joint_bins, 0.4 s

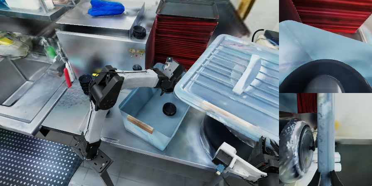R joints -55 43 59 -18 -77 -93, 225 -266 425, 93 36 -1, 0 1 100, 15. L joints -19 113 90 -22 -32 -33, 527 139 167, 74 30 -60, 43 -90 7, 87. Camera -94 -139 784, 53 41 -74, 61 -79 0

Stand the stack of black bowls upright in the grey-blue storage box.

128 128 128 128 128 128 0 128 139 115 151 128 130 123
